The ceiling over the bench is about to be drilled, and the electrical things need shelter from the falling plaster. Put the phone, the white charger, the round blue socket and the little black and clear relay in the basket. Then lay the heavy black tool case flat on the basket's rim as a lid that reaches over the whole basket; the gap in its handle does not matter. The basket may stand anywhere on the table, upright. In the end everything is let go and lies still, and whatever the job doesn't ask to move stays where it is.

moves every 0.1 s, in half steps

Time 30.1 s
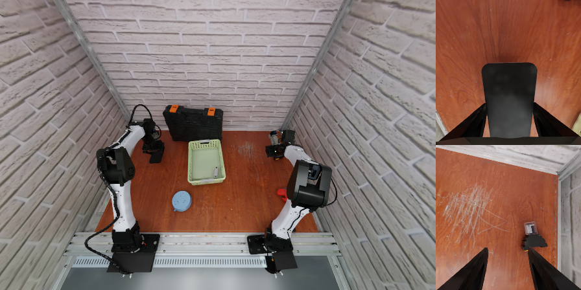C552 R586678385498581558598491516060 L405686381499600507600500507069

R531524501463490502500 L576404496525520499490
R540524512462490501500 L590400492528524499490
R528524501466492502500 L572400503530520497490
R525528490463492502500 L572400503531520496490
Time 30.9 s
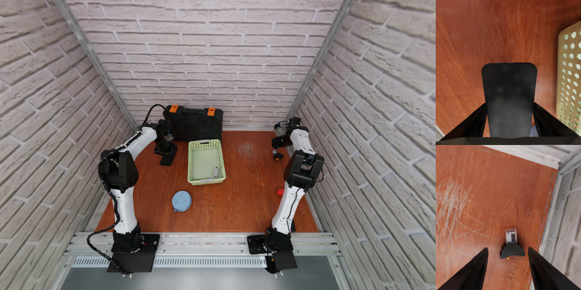C552 R599679395498592540597492523060 L428681375502600509599500487069

R515530471465494503500 L576406496527518494490
R519524482466494502500 L586404491528520493490
R515526481472494501500 L566408495527516494490
R504528466475496504500 L573404491528518493490
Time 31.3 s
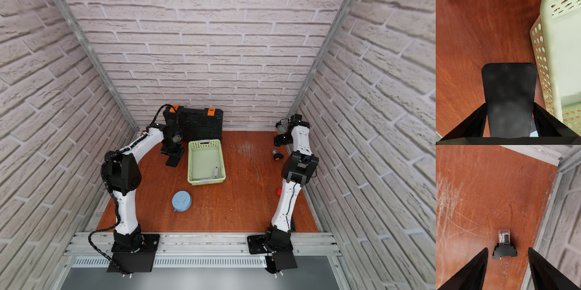C552 R602679398499594533597493525060 L439679372503599511597499477069

R495528458476496505500 L574406489526516492490
R494522468482498505500 L584404484526518492490
R496518478486498504500 L566408489525514493490
R496520480489498503500 L570406491524516492490
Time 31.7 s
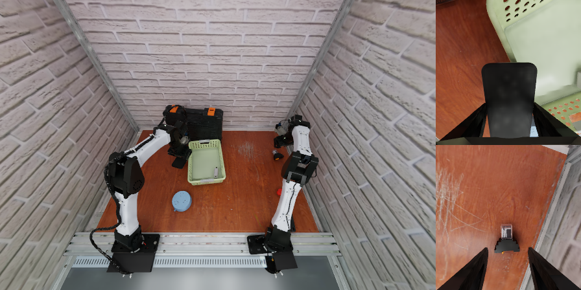C552 R602680395497596529597495525060 L450678368505599511594499467069

R498520482489498503500 L573400491525516490490
R498520485490498502500 L583396491528518490490
R498516487493498502500 L566404498526512489490
R500508494 L574416502525514490490
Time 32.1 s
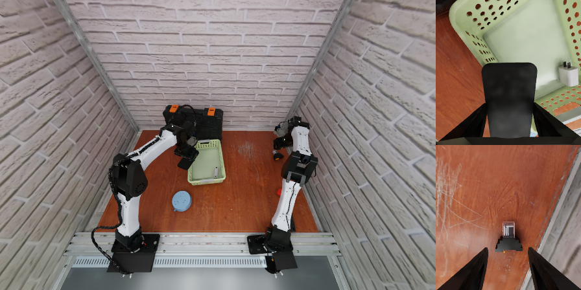C552 R602682393496597525596497527060 L461674365507599513591499458069

L578424511522512490490
L592432518522514490490
L567446518518510492490
L555470523514508494490
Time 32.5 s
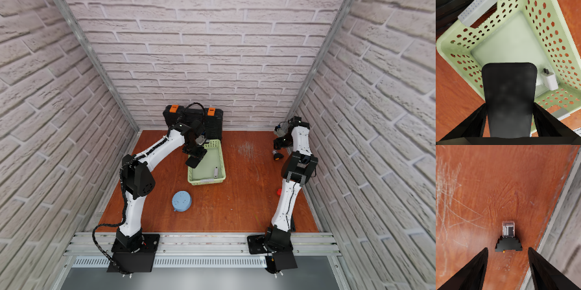C552 R602682393496597525596497527060 L472672366510598516588499452069

L540476533512502495490
L539474546515500492490
R499496501 L536470546518500492490
R499494501 L527460533515500492490
